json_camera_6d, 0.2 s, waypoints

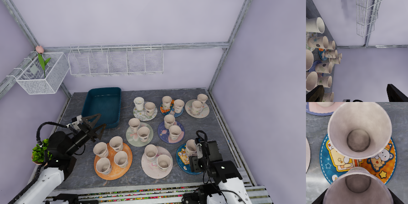R 227 301 710, -5 27 96, 99 -10 9, 69. L -248 91 666, 60 -61 52, -1 -66 -75, 85. Camera 818, 0 -66 -76
{"right": {"position": [0.227, 0.301, 0.710], "rotation": [-0.121, -0.957, 0.264, 0.991, -0.102, 0.085], "gripper": 0.069}, "left": {"position": [-0.248, 0.091, 0.666], "rotation": [-0.803, -0.442, 0.400, -0.014, -0.657, -0.754], "gripper": 0.085}}

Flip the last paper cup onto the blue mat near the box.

{"right": {"position": [0.226, 0.302, 0.720], "rotation": [-0.117, -0.960, 0.254, 0.991, -0.097, 0.091], "gripper": 0.064}, "left": {"position": [-0.248, 0.091, 0.666], "rotation": [-0.803, -0.442, 0.400, -0.014, -0.656, -0.755], "gripper": 0.084}}
